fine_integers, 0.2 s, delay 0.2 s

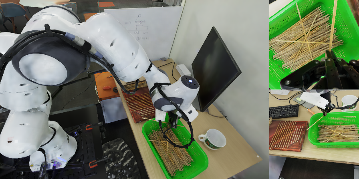R 586 -65 215, 5 3 -100, 43 90 5, 3. Camera 249 -327 875, 25 62 -74, 95 -31 6
58589,-6455,21529,6798,30196,615,274

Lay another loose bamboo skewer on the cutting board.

56298,-3861,28792,1201,29954,106,5
